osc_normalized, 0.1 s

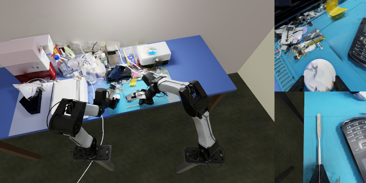R 308 43 23, -14 51 -85, 97 24 -2, 3. L 342 213 24, 68 -33 -66, -44 -90 0, 49. Camera -173 27 910, 54 4 -84, 3 -100 -2

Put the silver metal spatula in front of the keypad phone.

[-0.002, -0.001, -0.011, -0.004, 0.004, 0.000, 1.00, 0.001, -0.001, -0.014, 0.000, 0.000, 0.000, 0.10]
